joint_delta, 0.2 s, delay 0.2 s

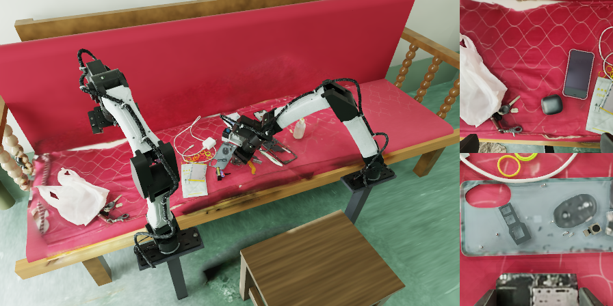R joints 61 126 89 -25 11 16, 278 42 31, 39 32 -86, 67 -74 3, 63. L joints 13 77 99 -83 5 11, 276 449 320, 49 2 -87, 2 -100 -2, 94. Camera -549 413 925, 67 -27 -69, -38 -93 0

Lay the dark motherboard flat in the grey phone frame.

R501473509504499502459
